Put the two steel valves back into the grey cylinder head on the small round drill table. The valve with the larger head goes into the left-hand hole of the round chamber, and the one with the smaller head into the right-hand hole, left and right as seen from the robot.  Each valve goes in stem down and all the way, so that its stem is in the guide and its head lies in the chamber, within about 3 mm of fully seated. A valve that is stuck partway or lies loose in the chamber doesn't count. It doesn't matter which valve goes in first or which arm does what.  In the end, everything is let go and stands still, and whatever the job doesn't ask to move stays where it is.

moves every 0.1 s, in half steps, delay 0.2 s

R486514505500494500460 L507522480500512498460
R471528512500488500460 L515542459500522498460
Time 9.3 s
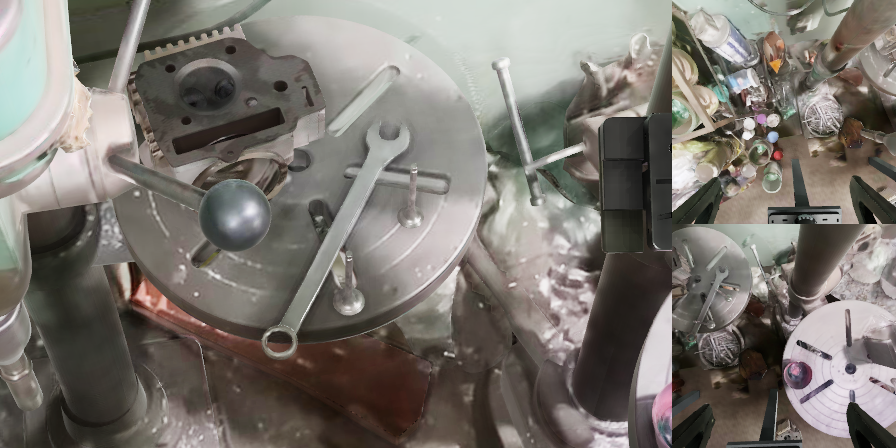C559 R550661352501589545600499500093 L407660346498590544600502500093

R463538516502484500460 L521552447500530496475
R461536517506482500480 L526544446506536496500
R461528519510482501489 L527542450510540495500
R459522521512482501500 L529546454508540495500
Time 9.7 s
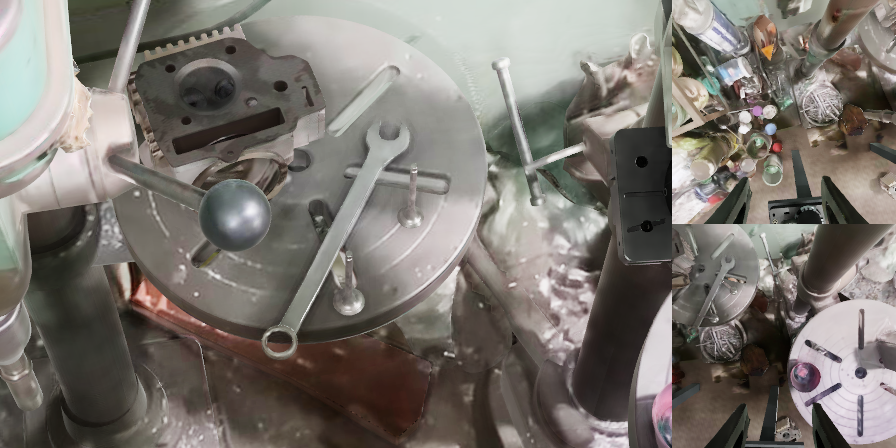C559 R546667353498591542600500506041 L409669339503592539600500492051

R456522523512480501500 L529546452509542493500
R454526525510478501500 L531548454509544493500
R456526523510478503500 L531548454509542493500
R454526523510478503500 L535548450509544493500
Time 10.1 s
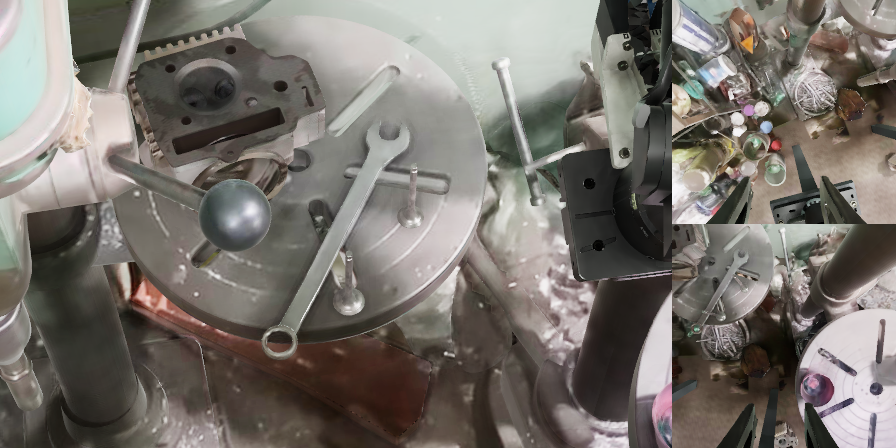C559 R540673355494591542599500514035 L411678329511592539597498476050

R454528525510478503500 L535548448509546493500
R452528523510478503500 L533548448509544493500
R450532525510476505500 L540550444507548490500
R448536527510474505500 L546554443505550490500
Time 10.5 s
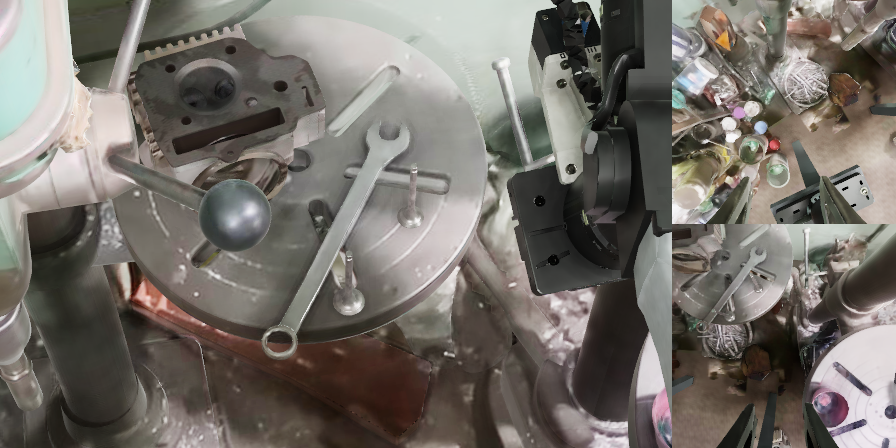C559 R534680357490590542597499524035 L414687321520591537591497460050

R452532525508478505500 L545544451505546490500
R448538529508476505500 L561540460509546487500
R442544532506474504500 L572538469513548485500
R452536525506478504500 L564528478511538485500
